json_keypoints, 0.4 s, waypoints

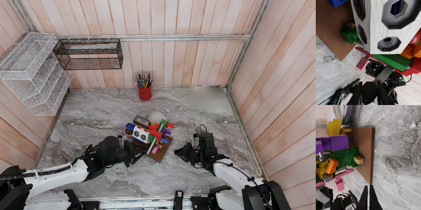R 230 -155 59, 41 70 -59, -29 -51 -81, 1. L 215 7 126, 39 -81 -43, 43 -26 86, 21. Camera -115 -55 858, 63 -1 -77, -3 -100 -1
{"right": {"points": [180.2, -238.7, 129.8, 232.6, -149.5, 68.0, 226.5, -160.5, 50.7]}, "left": {"points": [169.0, 105.0, 177.7, 224.1, 2.2, 143.1, 206.6, 12.6, 108.0]}}

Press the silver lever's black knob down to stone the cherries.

{"right": {"points": [180.1, -238.6, 129.8, 232.8, -149.5, 68.2, 226.6, -160.6, 50.5]}, "left": {"points": [166.0, 107.1, 241.7, 220.7, 4.6, 209.1, 210.7, 9.7, 186.3]}}
